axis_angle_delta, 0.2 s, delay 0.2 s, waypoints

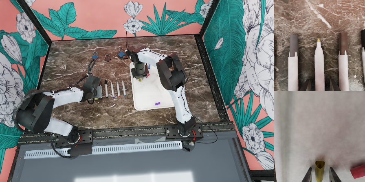R 357 -83 16, -1 -1 -100, 24 -97 1, 25. L 276 206 14, 50 6 -86, 11 -99 0, 29. Camera -193 -45 888, 47 -1 -88, -6 -100 -2

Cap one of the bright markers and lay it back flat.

right rotation: -0.21 0.74 0.64 0.5; gripper: 0.0
left position: -0.2 0.1 -0.1; rotation: -0.91 -0.36 -0.21 0.2; gripper: 0.0
